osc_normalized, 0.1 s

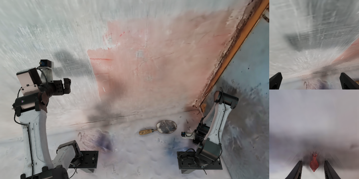R 189 -424 10, -4 -9 -100, 96 -28 -1, 37. L 275 362 605, 82 2 -57, 2 -100 0, 95. Camera -176 3 1190, 57 2 -82, 1 -100 -1

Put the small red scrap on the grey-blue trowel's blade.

[0.000, 0.000, 0.005, -0.001, -0.001, -0.008, 1.00, 0.000, 0.000, 0.000, 0.000, 0.000, 0.000, -1.00]
